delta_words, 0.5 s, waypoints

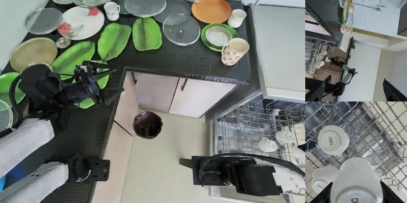R 781 766 12, 19 97 16, 64 0 -77, 69. L -115 372 218, 91 9 40, 1 -98 21, 92. Camera 553, -1 93 36, 100 1 0

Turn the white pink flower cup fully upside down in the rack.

R left 1 down 61 away 1 tipaway 0 close 5 L up 1 tipaway 0 close 1
